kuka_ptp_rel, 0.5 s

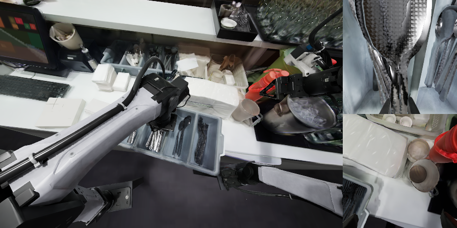R joints -13 77 99 -85 -5 -11, 270 -359 300, 46 -1 -89, -2 -100 1, 92. L joints -48 108 98 -79 0 -27, 241 48 141, 3 -2 -100, -35 -94 0, 18. Camera 84 60 569, 45 -12 -88, -14 -99 7

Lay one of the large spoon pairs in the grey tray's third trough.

L: PTP_REL {A1 -9.35, A2 2.79, A3 -1.66, A4 7.59, A5 -2.77, A6 -3.99}
L: GRIP(0.0)
